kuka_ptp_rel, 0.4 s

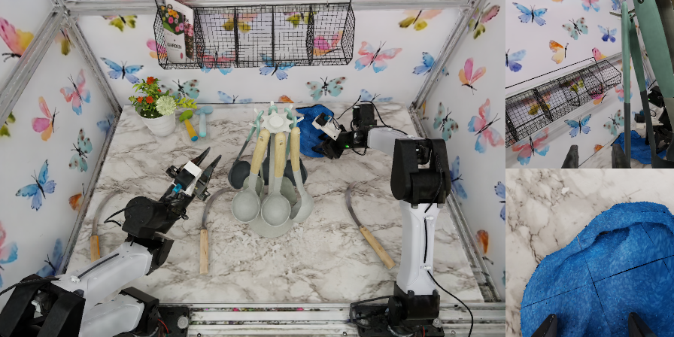R joints 0 139 99 -16 -38 -46, 554 -184 19, 42 64 -65, 85 -52 4, 54. L joints -23 65 17 69 16 17, 294 131 305, 72 -61 33, -49 -78 -38, 22. Camera -106 31 835, 56 1 -83, 0 -100 -2

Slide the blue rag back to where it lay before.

R: PTP_REL {A1 3.11, A2 -3.11, A3 -8.35, A4 11.37, A5 10.56, A6 13.75}
R: GRIP(54.9)
L: GRIP(22.8)
